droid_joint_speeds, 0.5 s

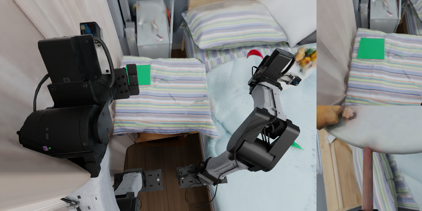R joints -36 101 72 2 8 87, 411 -470 430, 63 -63 -46, -41 24 -88, 11. L joints 0 75 121 -86 1 0, 268 139 667, 76 0 -65, 0 -100 0, 95. Camera 28 37 1008, 38 -2 -92, -10 -100 -2

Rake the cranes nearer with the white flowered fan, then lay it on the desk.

[0.33, -0.24, -0.29, 0.00, -0.09, -1.07, 1.00, 0.00, 0.00, 0.00, 0.00, 0.00, 0.00, 0.00]
